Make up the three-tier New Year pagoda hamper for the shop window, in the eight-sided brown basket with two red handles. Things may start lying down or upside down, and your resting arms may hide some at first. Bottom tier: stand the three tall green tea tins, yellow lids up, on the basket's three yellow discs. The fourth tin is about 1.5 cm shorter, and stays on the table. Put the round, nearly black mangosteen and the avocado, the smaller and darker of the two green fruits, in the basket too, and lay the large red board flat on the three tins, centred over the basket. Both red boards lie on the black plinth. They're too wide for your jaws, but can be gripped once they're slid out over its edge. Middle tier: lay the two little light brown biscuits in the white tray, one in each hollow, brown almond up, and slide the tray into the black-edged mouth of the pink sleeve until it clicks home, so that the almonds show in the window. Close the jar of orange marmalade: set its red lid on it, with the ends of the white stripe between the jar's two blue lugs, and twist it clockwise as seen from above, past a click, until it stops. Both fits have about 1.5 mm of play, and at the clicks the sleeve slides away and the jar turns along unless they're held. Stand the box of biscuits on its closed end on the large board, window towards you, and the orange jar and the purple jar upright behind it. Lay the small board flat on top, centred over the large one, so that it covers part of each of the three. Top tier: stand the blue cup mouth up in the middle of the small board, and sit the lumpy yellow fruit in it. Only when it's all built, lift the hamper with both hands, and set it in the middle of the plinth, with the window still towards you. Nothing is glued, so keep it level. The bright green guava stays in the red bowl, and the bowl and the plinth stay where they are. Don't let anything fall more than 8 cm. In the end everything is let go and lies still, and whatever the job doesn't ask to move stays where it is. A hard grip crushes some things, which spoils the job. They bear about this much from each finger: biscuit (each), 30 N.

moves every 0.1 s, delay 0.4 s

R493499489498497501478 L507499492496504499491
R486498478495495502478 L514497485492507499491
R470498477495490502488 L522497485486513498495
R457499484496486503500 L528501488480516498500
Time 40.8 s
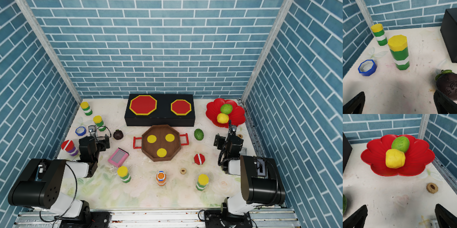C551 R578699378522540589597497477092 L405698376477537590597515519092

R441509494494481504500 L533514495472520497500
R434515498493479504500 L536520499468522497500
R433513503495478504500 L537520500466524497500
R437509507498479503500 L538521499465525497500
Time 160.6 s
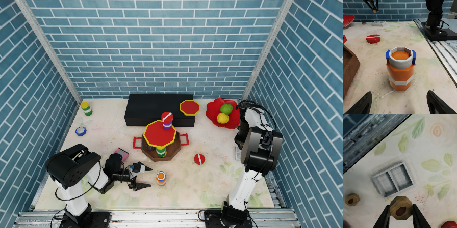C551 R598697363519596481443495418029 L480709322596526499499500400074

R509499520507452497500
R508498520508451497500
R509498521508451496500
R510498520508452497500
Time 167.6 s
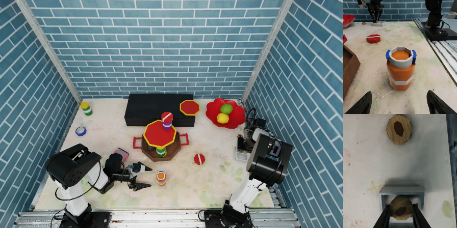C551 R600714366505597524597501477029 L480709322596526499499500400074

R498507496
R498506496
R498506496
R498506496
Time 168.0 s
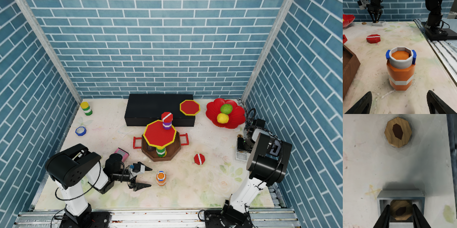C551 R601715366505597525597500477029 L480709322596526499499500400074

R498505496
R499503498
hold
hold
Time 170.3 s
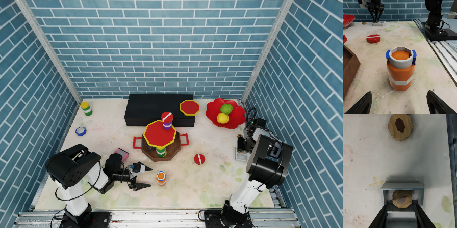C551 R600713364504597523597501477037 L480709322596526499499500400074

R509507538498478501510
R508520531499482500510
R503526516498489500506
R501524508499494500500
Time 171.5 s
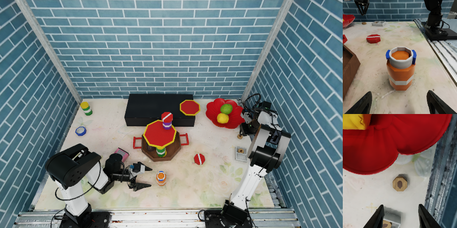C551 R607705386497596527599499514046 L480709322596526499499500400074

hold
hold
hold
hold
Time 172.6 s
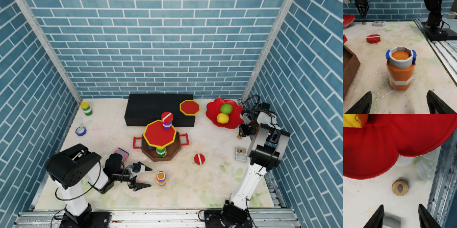C551 R607709387496596527599500515046 L480709322596526499499500400074

R500507505
R500504504
R500502502
hold
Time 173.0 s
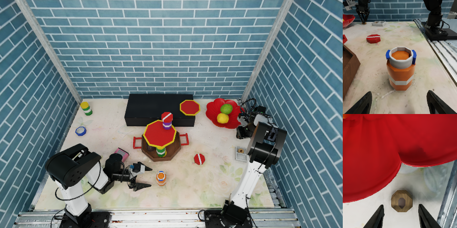C551 R606716388495597526599501516046 L480709322596526499499500400074

hold
hold
hold
R500501500499501499495
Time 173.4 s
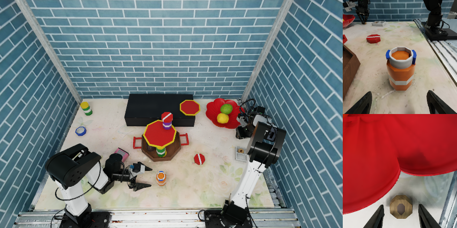C551 R606718389495596526599500516046 L480709322596526499499500400074

R500500500499501499495
R501500499499500499495
R502500499499500499495
R502500499500500500495
R501500500500500500495
R501499500500500500495
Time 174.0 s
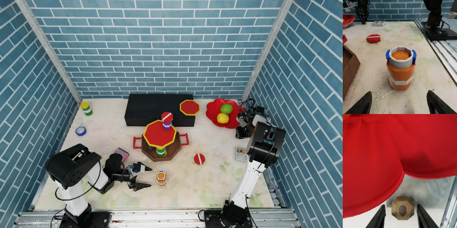C551 R606718389495596526599500516042 L480709322596526499499500400074

R501499500500500500495
R501499500500500500495
R501499500500500500495
R501499500500500500495
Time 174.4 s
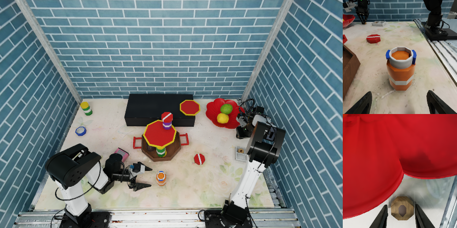C551 R606718389496596526599500515035 L480709322596526499499500400074

R500499500500500500495
R500499500500500500495
R500499500500500500508
hold
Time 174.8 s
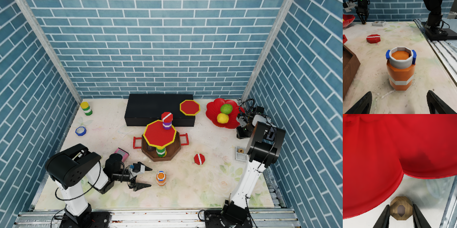C551 R606718389496596526599500515030 L480709322596526499499500400074

hold
hold
hold
R499480497499500500500
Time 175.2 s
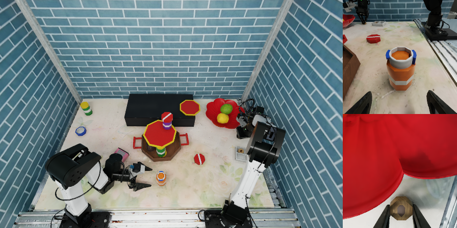C551 R606718389496596526599500515029 L480709322596526499499500400074

R498461494498501501500
R501449491501506499500
R504441490505511497500
R501448476507515497500
R500461463508518497500
R496481448505520498500
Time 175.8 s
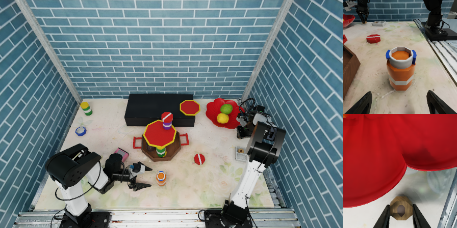C551 R605715388495597523599502515029 L480709322596526499499500400074

R496491446505521498500
R496497451506520498500
R496499455508519497500
R498509469507514497500
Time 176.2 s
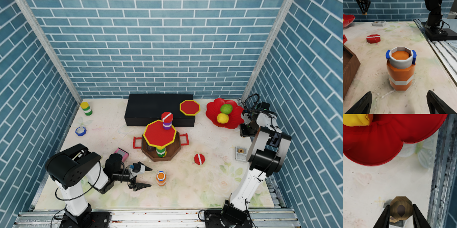C551 R604702382499596527600500506029 L480709322596526499499500400074

R498519481505511498500
R501522494503507499500
R501520497502504499500
R503511501503503498500
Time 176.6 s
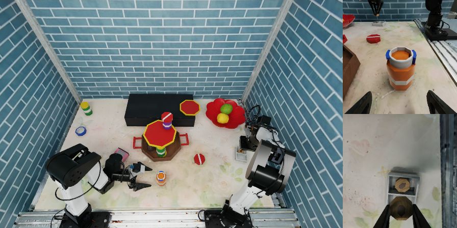C551 R599704360503597525599500486029 L480709322596526499499500400074

R503506502503502498500
R503502503503502498500
R503501503503501498500
R503501502
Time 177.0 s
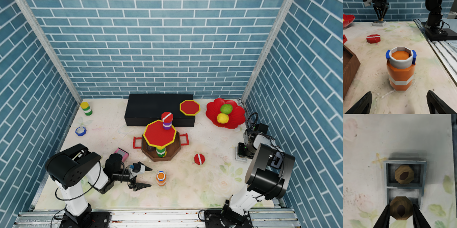C551 R597710355504597524598501480029 L480709322596526499499500400074

R502501501
hold
hold
R501498501
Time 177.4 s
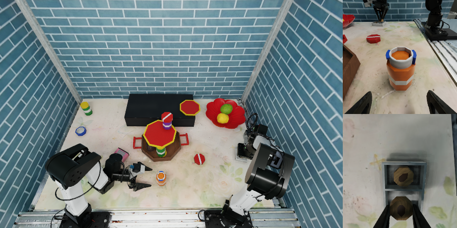C551 R597712356505597525598501479029 L480709322596526499499500400074

R501498501
hold
hold
hold
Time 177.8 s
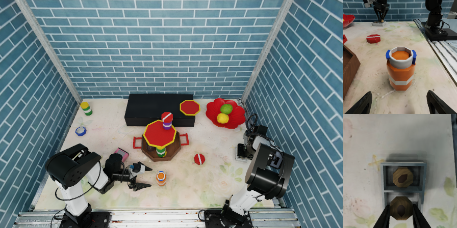C551 R598712356506596526598500479029 L480709322596526499499500400074

hold
hold
hold
hold
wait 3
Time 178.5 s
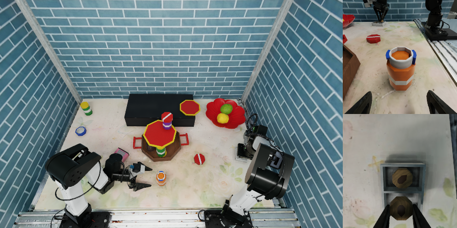C551 R598712356506596526598500478029 L480709322596526499499500400074

R500501499499501501500
R500502498
R501503498499502501500
R501504497499503501500
R500504497
R500504498
R501503499
R501502500
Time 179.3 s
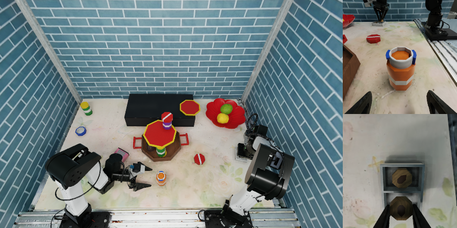C551 R598712356506596527597500478029 L480709322596526499499500400074

R501502500
R501502500
R501502500
hold
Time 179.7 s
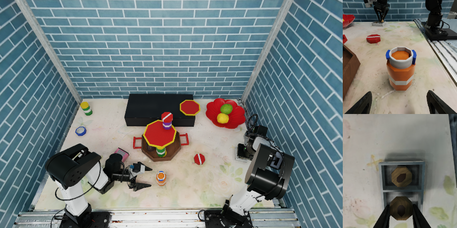C551 R598712356506596526597500476029 L480709322596526499499500400074

hold
hold
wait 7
R500501500
R500502501
